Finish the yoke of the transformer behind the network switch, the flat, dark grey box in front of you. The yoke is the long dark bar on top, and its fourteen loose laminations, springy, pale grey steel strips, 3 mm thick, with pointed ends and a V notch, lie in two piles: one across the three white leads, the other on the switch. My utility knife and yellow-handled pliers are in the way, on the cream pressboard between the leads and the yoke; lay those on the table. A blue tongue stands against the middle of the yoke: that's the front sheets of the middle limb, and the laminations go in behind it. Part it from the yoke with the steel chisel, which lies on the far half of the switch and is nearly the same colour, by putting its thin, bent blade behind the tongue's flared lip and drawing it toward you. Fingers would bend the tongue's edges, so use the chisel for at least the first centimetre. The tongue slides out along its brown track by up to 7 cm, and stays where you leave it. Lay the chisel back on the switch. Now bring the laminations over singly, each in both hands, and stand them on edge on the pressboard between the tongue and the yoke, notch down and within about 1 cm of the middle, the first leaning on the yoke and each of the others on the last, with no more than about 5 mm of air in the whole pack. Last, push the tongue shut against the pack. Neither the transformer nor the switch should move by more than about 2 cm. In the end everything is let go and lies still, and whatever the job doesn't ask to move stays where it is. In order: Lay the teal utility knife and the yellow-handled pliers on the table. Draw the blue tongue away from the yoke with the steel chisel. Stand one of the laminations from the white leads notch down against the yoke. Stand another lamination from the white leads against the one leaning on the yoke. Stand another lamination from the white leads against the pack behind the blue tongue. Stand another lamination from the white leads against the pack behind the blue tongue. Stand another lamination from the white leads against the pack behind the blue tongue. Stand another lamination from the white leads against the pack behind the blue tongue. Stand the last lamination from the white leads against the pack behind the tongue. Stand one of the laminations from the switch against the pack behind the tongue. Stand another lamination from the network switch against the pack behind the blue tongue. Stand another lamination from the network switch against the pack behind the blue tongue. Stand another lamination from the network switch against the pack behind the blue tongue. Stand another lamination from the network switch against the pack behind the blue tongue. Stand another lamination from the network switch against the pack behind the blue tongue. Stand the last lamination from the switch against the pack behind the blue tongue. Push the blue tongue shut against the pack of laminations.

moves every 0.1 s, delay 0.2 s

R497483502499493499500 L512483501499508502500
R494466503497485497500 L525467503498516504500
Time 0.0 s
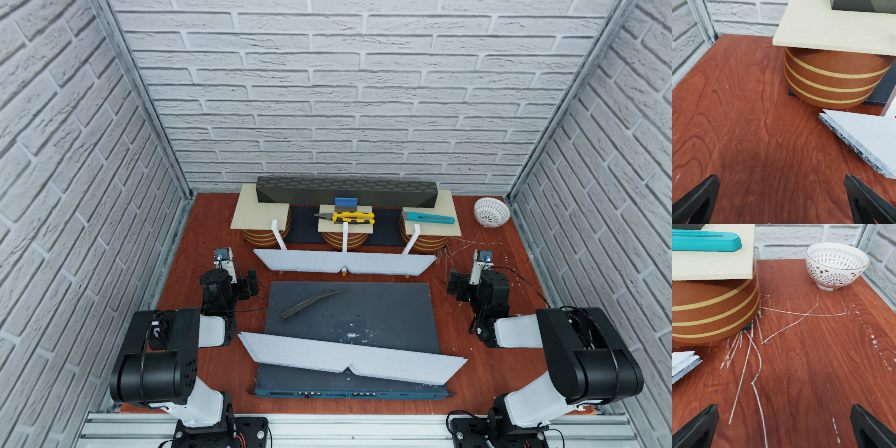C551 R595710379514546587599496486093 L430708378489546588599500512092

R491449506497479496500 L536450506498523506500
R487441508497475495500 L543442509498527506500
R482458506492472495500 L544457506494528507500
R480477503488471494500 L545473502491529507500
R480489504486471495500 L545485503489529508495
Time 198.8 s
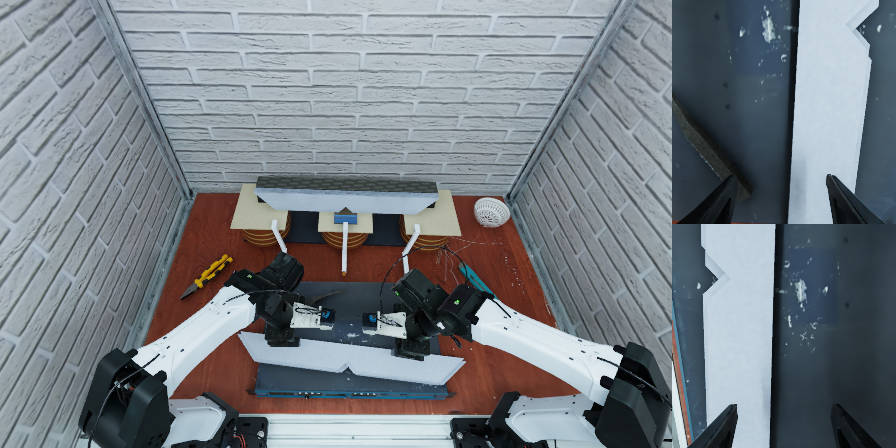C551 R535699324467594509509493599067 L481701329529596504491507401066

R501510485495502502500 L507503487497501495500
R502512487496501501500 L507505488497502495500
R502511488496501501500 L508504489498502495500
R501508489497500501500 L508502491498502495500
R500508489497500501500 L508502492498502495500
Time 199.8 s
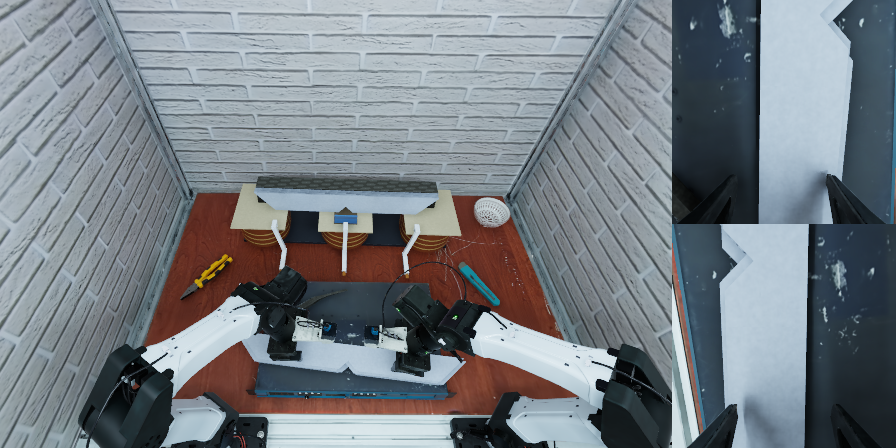C551 R536706320466594505511498599067 L481708325530595500491503400066

R502500492 L507495494498502496500
R502500491 L506495493498502496500
R503501492 L506495493498502496500
R503501492 L505496494498502497500
R503501494 L504496495499501497500
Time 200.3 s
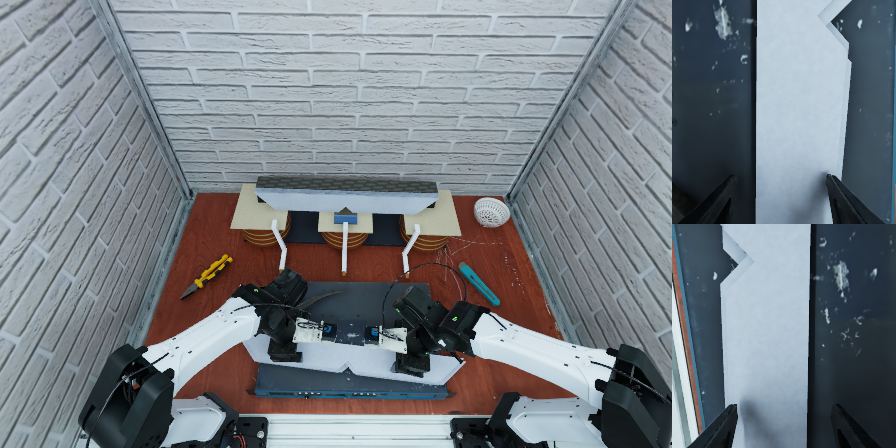C551 R535706319464593505511499599067 L482708325532595500490503400066

R502501496 L502497497
R502501497 L500497498
R501501499
hold
hold
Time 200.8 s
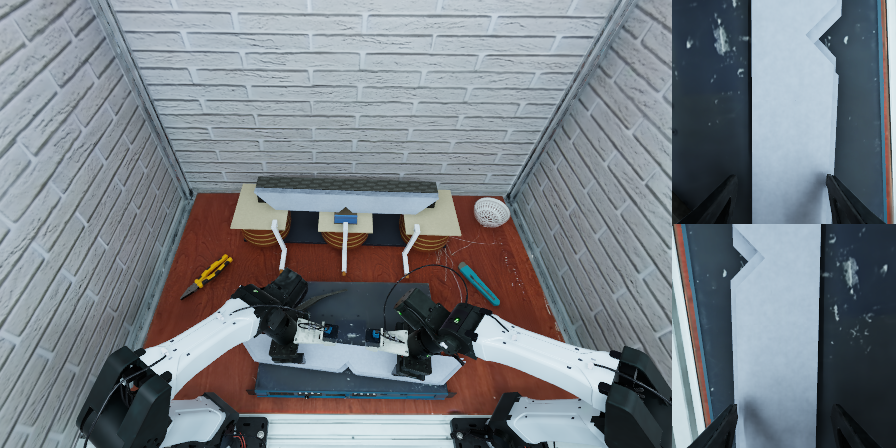C551 R536706318465594503511500599067 L484706324535594499489503401066

hold
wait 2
R501503499499500498500 L499504499499500502500
R501506498498500497500 L499506499497501503500
R501505498498500497500 L498506499498500503500
R502508499497501497500 L498508499497500503500
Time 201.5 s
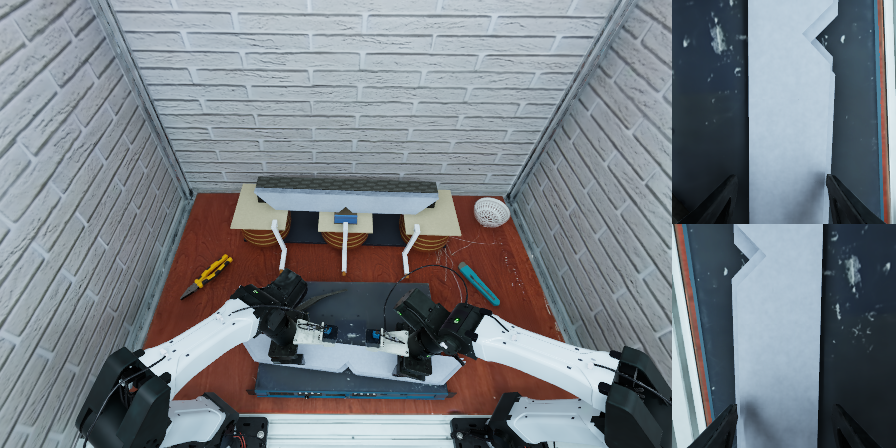C551 R536707317465594503511501599067 L483707323534594498489502401066

R502509500497501497500 L499509500497500503500
R501508500497501497500 L499509500496500503500
R501507500498501497500 L499508500497500503500
R501504501 L499505501
R501503501 L500503501
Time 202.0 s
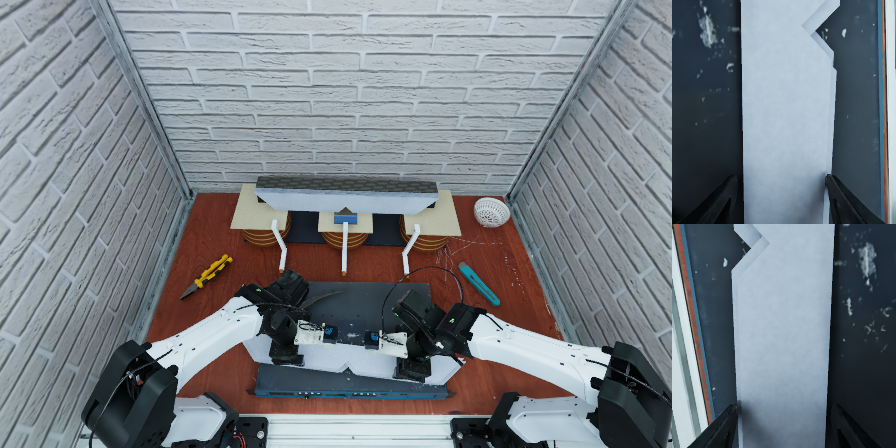C551 R536709317468595500511503599067 L483709323532595495489498401066

R500502501 L500502501
R501502501 L500503501
R500502501 L500502501
L500502501
R500500502 L500500502
R499499502
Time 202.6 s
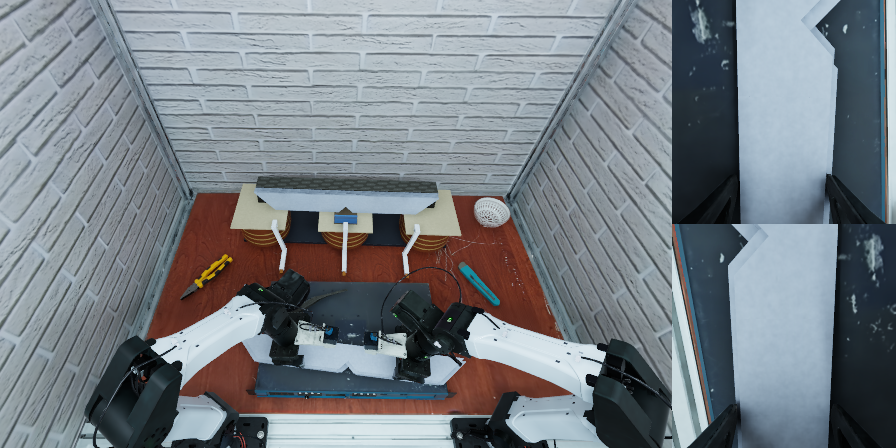C551 R537710317469595500512504599067 L483710323531595493489497401066

R500499502
R500499502
R499499502
R499499502
R499499502 L500500501501500500476
R500498502 L500500501501500500476
R500498501 L500500502501500500484
L500500502501500500484
L500500502501500500484
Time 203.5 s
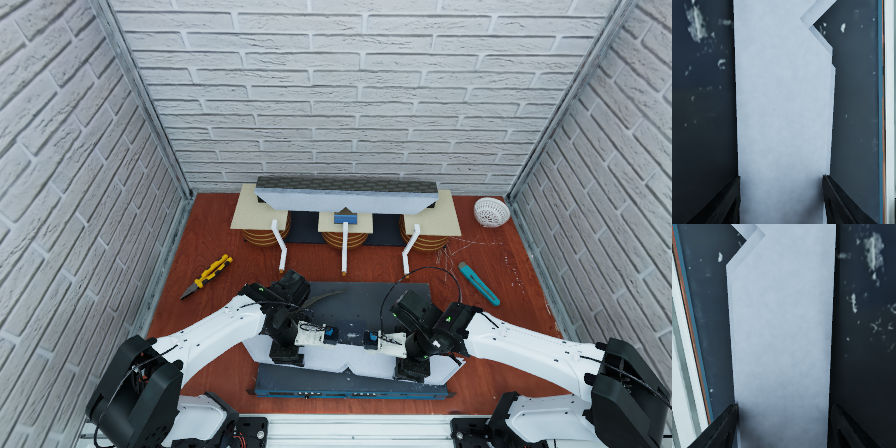C551 R537710317470595500512504599067 L483710322531595493489496401059

L500500502
L500500502
L500500502
L500500502
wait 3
R499499500500499501476
R499499500500499501476
R500500501500500501484
R500499500500500501484
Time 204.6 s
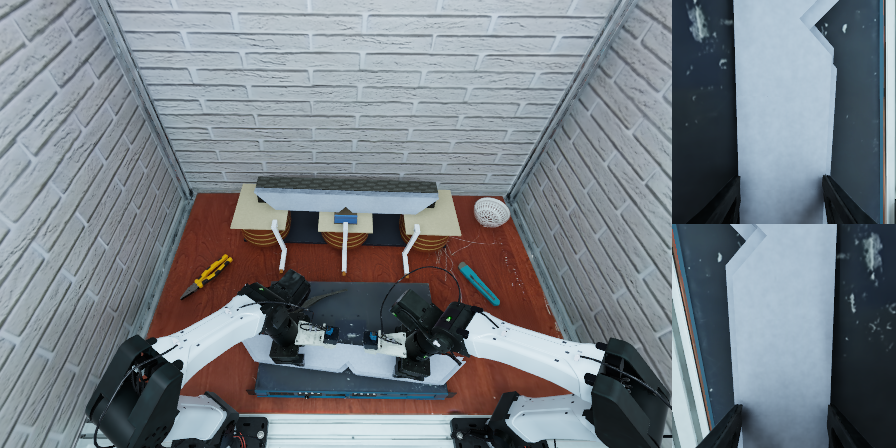C551 R537709317470595500512504599059 L483710323531595493490496401059

R500500500500500501484
R499489497 L500489497
R499478494 L499478494
R498471487 L498470486
R498470478 L497466478
R499482479 L497475478
R499491485 L498486485
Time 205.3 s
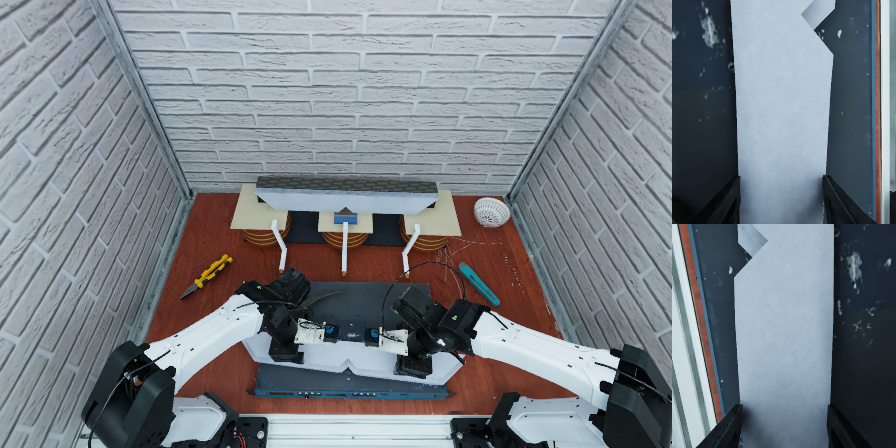C551 R536701315469595503512501599059 L483703320530595496489499401059

R499499492 L499493491
R499501494 L499495493
R499500495 L499495494
R499500495 L499495494
R498500495 L499496494
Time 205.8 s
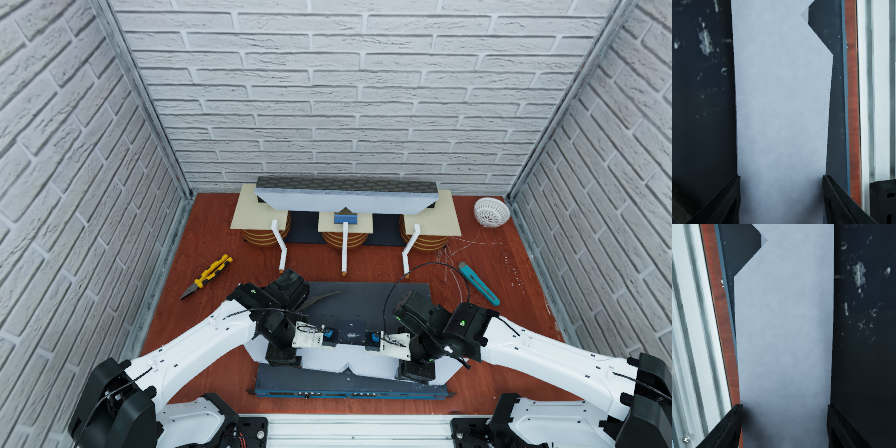C551 R536700313468595502512502599059 L482701319530595495489499401059

R499501496 L500497495
R499501497 L500498496
L501498498
L501499499
hold
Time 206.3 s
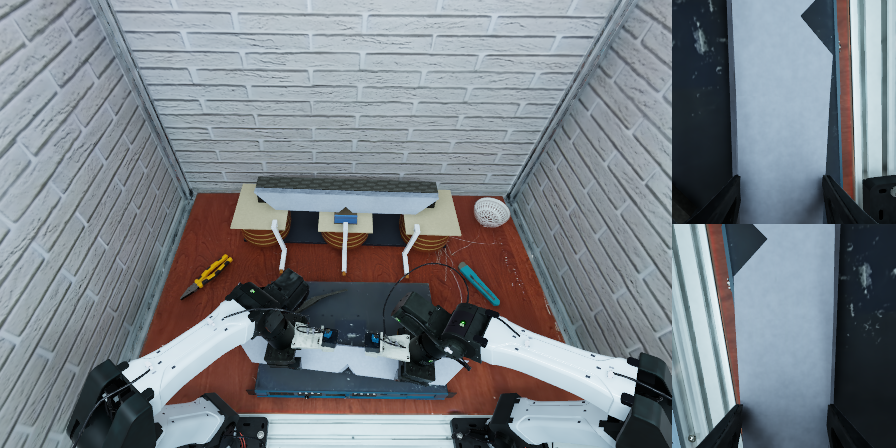C551 R536700312468595500512503599059 L482700318530595494490497401059

hold
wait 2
R499493514507499499490 L499492512506499499490
R498485528513498499490 L498484523513498499490
R498482534516497499490 L497480529516498499490
R498479541519496499490 L497478535519498499490
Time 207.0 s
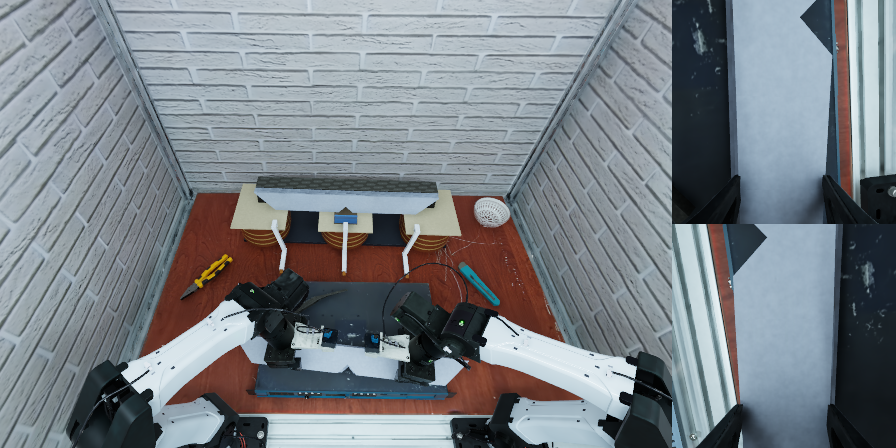C551 R536698313470595502511501599059 L482699319531595496490499400059

R498478544521496499490 L497477539521498498490
R498480543520496498490 L497480539521498499490
R498480546522497498490 L497479541522499499490
R499479548524497498490 L498478544524499500490
R499481544522498498490 L498480541522500500490
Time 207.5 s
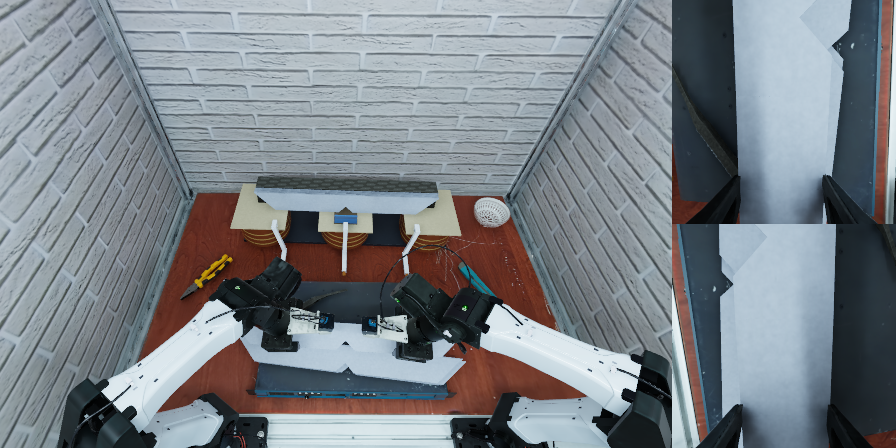C551 R534691326470593520506481598059 L480691329532593516495519402059

R500480546524498498490 L498479544524500500490
R500479550525498498490 L498478548526500500490
R501483543522499498490 L499482541522500500490
R501482545524499497490 L500481545524500500490
R502481548526500497490 L500481549527500501490
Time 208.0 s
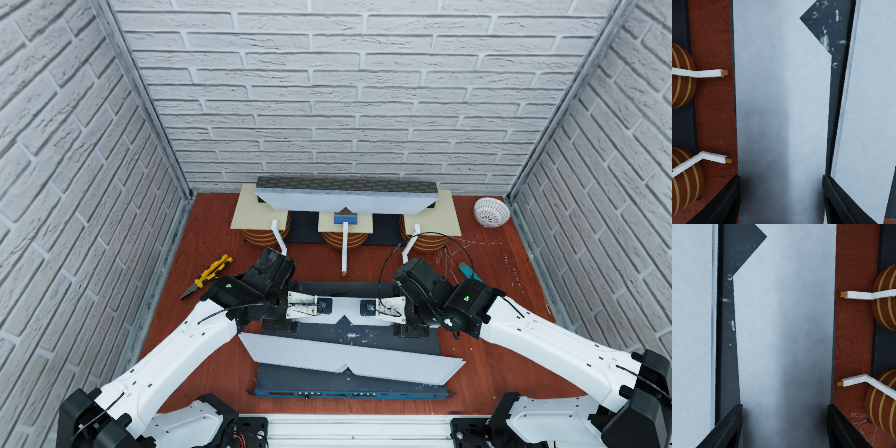C551 R534685342469586542504457590059 L480684343533586540498543410059

R502484541522500498490 L499485541523500501490
R503485543524500498490 L500486544524500501490
R504486546525501498490 L501486547526501501490
R504490538521501498490 L501490540522501501490
R503488541523501497490 L501489544523501501490
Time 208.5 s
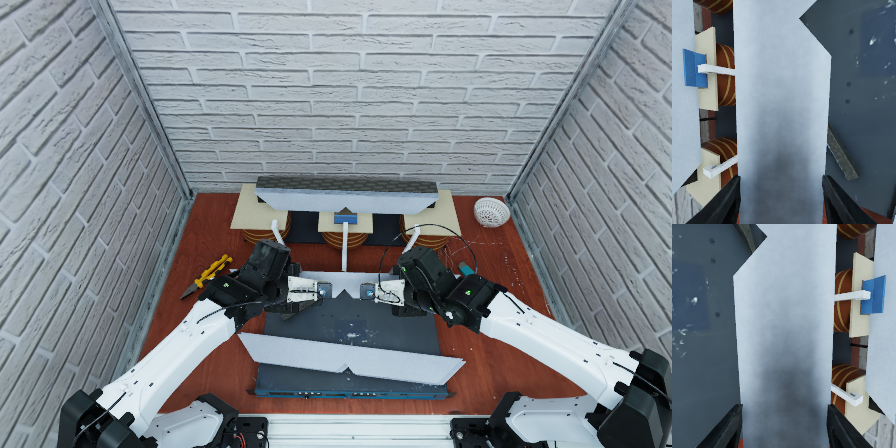C551 R534679355469573561502437577059 L480679356533573560499563423059

R504486544525502497490 L501486548526501502490
R504489537521502498490 L501489541522501502490
R505486540523502498490 L501487543524500502490
R505483544526502498490 L501484546527500501490
R505485537522502498490 L501486539523500501490
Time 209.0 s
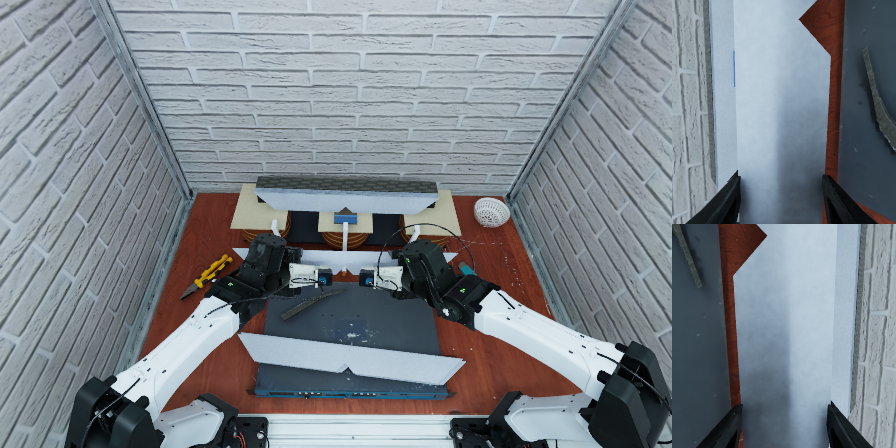C551 R534676368470558575502421562059 L480676369533558574499579439059

R504485539522501498490 L501485542523501501490
R505481543523502498490 L501482546524500502490
R505482543523502498490 L501483546524501502490
R504486544521501498490 L502486548521501501490
R505484546519501499490 L502484549520501501490
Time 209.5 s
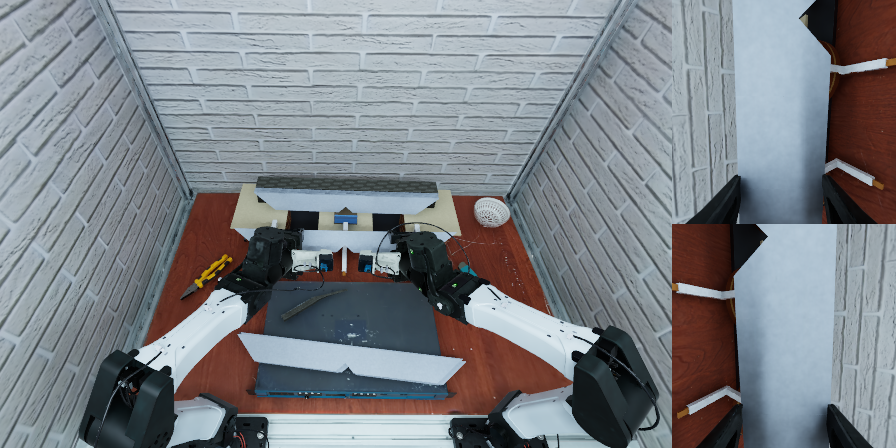C551 R534674383471542586501410544059 L480673384533541585500590456059

R506482549519501499490 L502483552520501502490
R504480539516500498490 L502481541517501501490
R503480539514500499490 L501480541515501501490
R504481541511501499490 L500482543512501501490
R504486548510501499490 L500487551510501502490
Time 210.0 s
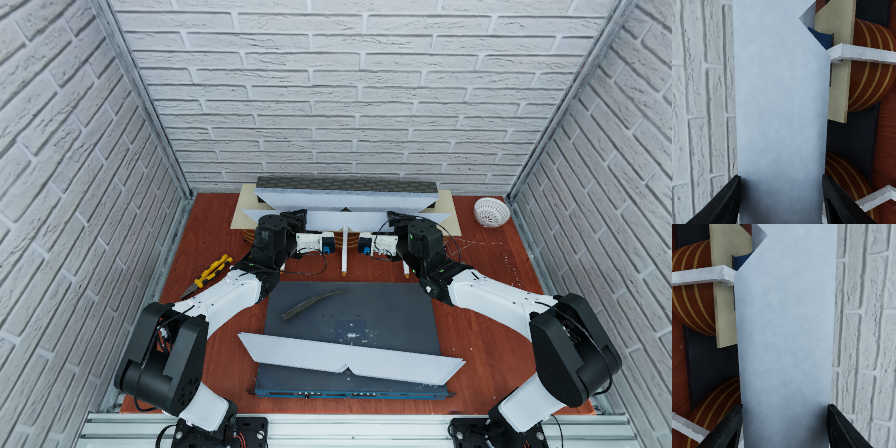C551 R535673398471531591501406533059 L481672399532531589500595467059

R504491536507501499490 L501492539508501501490
R504497534506500499490 L502498536507502501490
R505500536505501498490 L501502538506501501490
R505502544505501499490 L500504547506501501490
R505516536505501499490 L501517539505501501490
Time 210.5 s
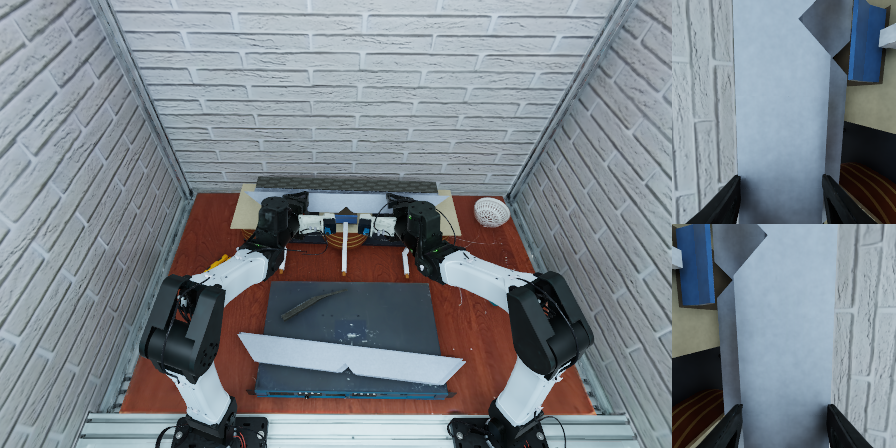C551 R535673412471528592501404530059 L481672413532528590500596471059

R505524524504501499490 L501526526505502501490
R504525514504501499490 L499527516505501501490
R504521510505501499490 L499523512505501501490
R504517507505501499490 L499519509506501501490
R505516506505501499490 L500518507506501501490
